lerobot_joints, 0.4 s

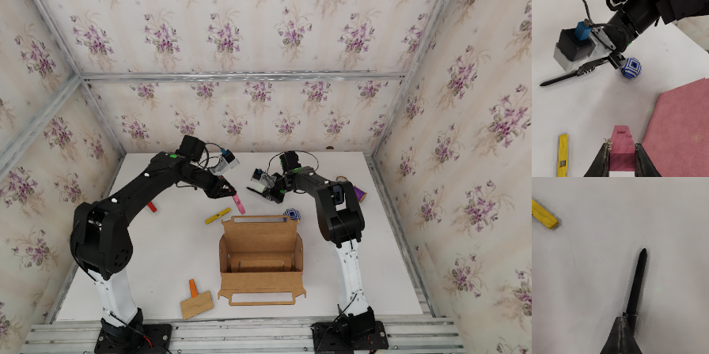R joints 16 132 97 -26 -31 -51, 490 -68 39, 25 61 -75, 96 -28 9, 0. L joints -21 109 95 -48 40 22, 386 43 194, 11 -72 -68, -82 -45 34, 22. Camera -141 -57 885, 65 -1 -76, -1 -100 1
{"right_j1.pos": 16.4, "right_j2.pos": 132.2, "right_j3.pos": 96.8, "right_j4.pos": -25.9, "right_j5.pos": -31.2, "right_j6.pos": -50.7, "right_grip.pos": 0, "left_j1.pos": -20.8, "left_j2.pos": 109.4, "left_j3.pos": 95.2, "left_j4.pos": -48.3, "left_j5.pos": 40.0, "left_j6.pos": 22.1, "left_grip.pos": 24}

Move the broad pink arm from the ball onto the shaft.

{"right_j1.pos": 16.6, "right_j2.pos": 131.3, "right_j3.pos": 97.1, "right_j4.pos": -28.0, "right_j5.pos": -28.4, "right_j6.pos": -47.3, "right_grip.pos": 43, "left_j1.pos": -21.1, "left_j2.pos": 108.9, "left_j3.pos": 95.1, "left_j4.pos": -49.5, "left_j5.pos": 40.0, "left_j6.pos": 22.1, "left_grip.pos": 0}
